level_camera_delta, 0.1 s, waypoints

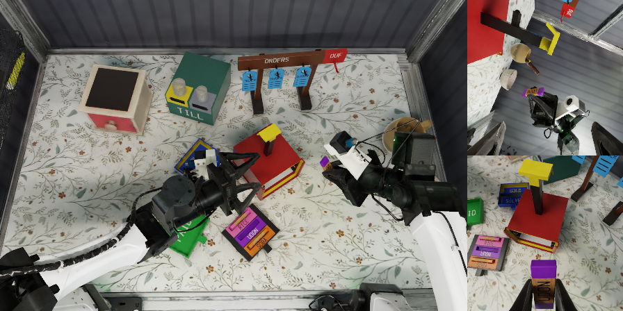R 220 729 280, -56 69 45, 63 1 77, 19. L 49 702 264, 86 12 50, -9 -92 37, 86. Camera 928, 1 92 40, 100 -1 0

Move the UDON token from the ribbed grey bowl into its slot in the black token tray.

R450457513516514522487 L512475511505497493501
